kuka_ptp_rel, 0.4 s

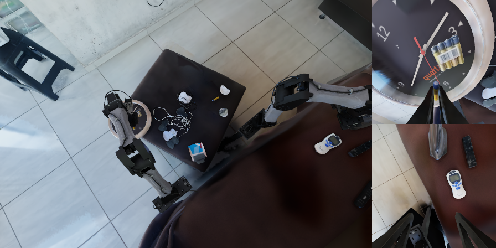R joints -139 77 79 -70 -8 -19, -204 -527 223, -19 -36 -91, -88 47 0, 81. L joints -8 129 111 -72 2 23, 429 248 58, -2 -1 -100, -52 -85 2, 10. Camera 61 166 963, 20 -16 -97, -63 -78 0

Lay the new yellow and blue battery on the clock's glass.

R: GRIP(81.4)
L: PTP_REL {A1 -0.02, A2 -0.09, A3 -0.03, A4 -0.01, A5 0.03, A6 -0.05}
L: GRIP(4.9)
